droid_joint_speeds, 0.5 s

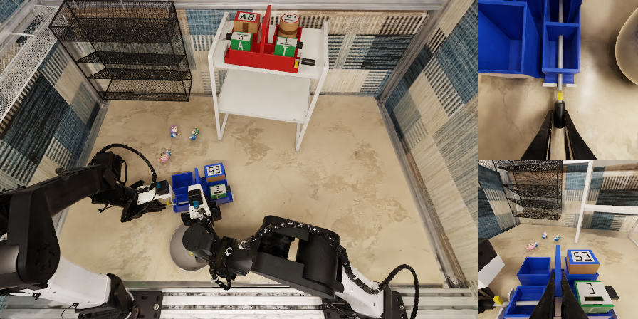R joints 73 131 62 62 61 6, 286 122 98, 98 20 -7, 20 -98 0, 8. L joints 9 95 47 -41 30 86, 261 260 27, 7 -49 -87, -98 -21 4, 13. Camera -2 0 744, 52 1 -86, 0 -100 -1

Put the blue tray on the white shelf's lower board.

[0.00, 0.00, 0.01, -0.02, 0.02, -0.01, 1.00, -0.09, -0.01, 0.00, 0.04, 0.00, -0.09, 1.00]
